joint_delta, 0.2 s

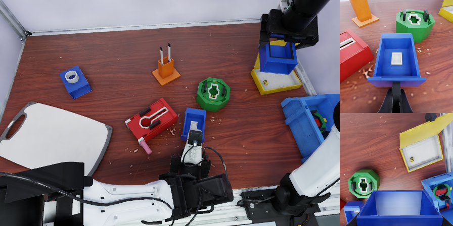R joints 0 107 117 -89 6 15, 378 -312 229, 18 -9 -98, -25 -97 4, 72. L joints -84 111 55 -1 -55 -53, 175 -73 47, 84 -23 -49, -26 -97 2, 10. Camera 10 11 617, 44 -5 -90, -9 -100 0

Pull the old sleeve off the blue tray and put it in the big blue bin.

R378438414542448308489 L506511498537509504490
